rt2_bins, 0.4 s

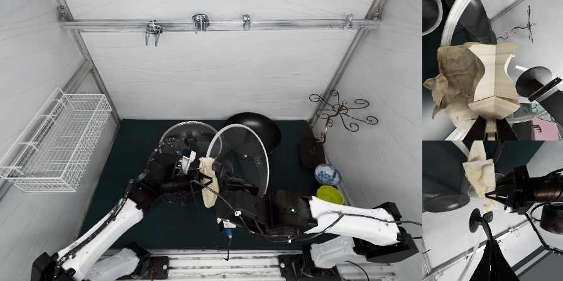R 165 7 353, 83 32 -46, -12 91 41, 5. L 220 54 249, 31 -86 -41, -25 -49 83, 9. Camera -131 58 883, 64 -2 -76, -1 -100 1

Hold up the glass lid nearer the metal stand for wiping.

0 127 128 128 128 128 129 255 112 124 123 126 134 139 255
